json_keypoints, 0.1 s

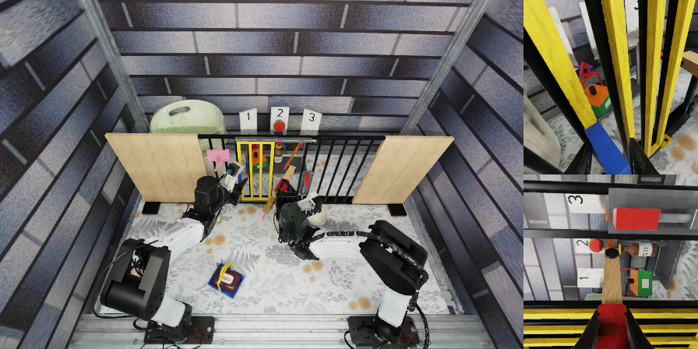R 395 -16 206, 100 0 -2, -2 -2 -100, 23. L 424 134 204, 84 -51 -20, -54 -82 -18, 34. Camera -128 70 886, 64 -1 -77, 0 -100 1
{"right": {"points": [274.9, -16.0, 208.5, 395.3, -15.9, 227.4, 394.4, -16.9, 184.4]}, "left": {"points": [324.1, 195.8, 228.5, 409.5, 112.3, 199.1, 439.0, 156.6, 208.8]}}

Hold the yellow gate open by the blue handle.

{"right": {"points": [283.9, -15.2, 210.4, 403.9, -21.7, 217.7, 403.4, -22.1, 197.8]}, "left": {"points": [318.6, 204.9, 229.8, 408.9, 126.8, 200.7, 435.2, 171.0, 211.4]}}
